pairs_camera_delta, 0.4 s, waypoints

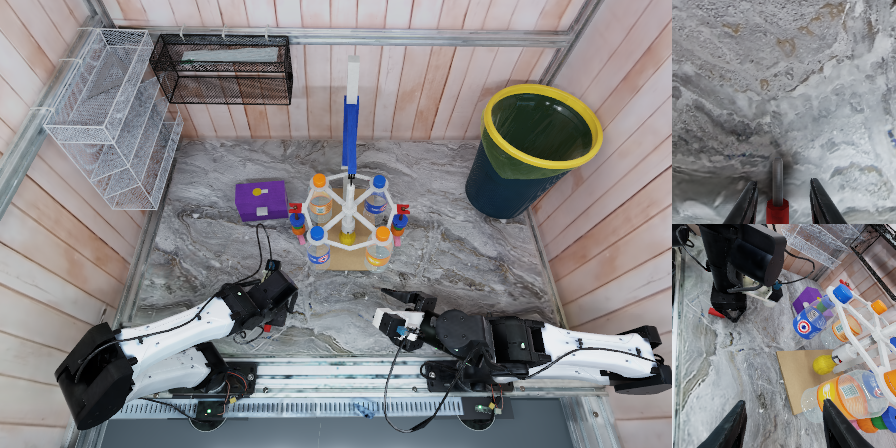R 95 162 729, -75 -26 60, 29 -96 -5, 49. L -161 212 934, 6 17 98, 99 14 -8, 33. Camera 947, 1 -50 -86

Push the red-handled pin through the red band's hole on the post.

R: grip=+1 | L: position x=-4 y=+10 z=+14 rotation rx=-1.0 ry=-0.5 rz=+0.6 grip=-1
